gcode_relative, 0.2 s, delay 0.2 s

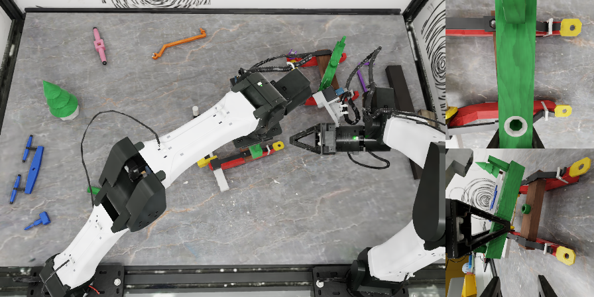R 302 -176 101, 13 93 -35, 33 -38 -87, 35. L 315 -72 97, 19 1 -98, 31 -95 5, 22. Camera -7 5 853, 36 -2 -93, -1 -100 2

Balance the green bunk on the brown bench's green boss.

T1 G91 G1 X0.1 Y0.4 Z-0.2 A-0.1 B-0.3 C0.1 S35.0
T2 G91 G1 X-0.4 Y-0.4 Z0.2 A0.1 B0.0 C0.1 S11.1
